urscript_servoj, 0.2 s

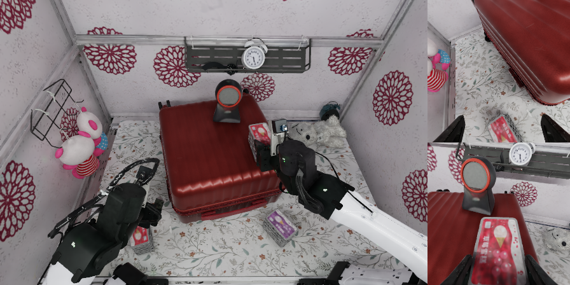R joints 44 72 66 -14 30 9, 334 -88 333, 94 21 -28, 23 -97 4, 60. L joints -31 38 57 -61 -22 -1, 194 259 269, 79 -3 -61, -23 -94 -24, 84. Camera -121 77 879, 64 -2 -77, -1 -100 1
servoj([0.7735, 1.2591, 1.1472, -0.2395, 0.5265, 0.1564]) # right
rq_move(90) # right
servoj([-0.5470, 0.6633, 0.9880, -1.0656, -0.3925, -0.0237]) # left
rq_move(22) # left

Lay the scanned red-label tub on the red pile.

servoj([0.7283, 1.2761, 1.2686, -0.2542, 0.3236, -0.1318]) # right
rq_move(121) # right
servoj([-0.4492, 0.7529, 1.0487, -0.7628, -0.1198, 0.4544]) # left
rq_move(16) # left
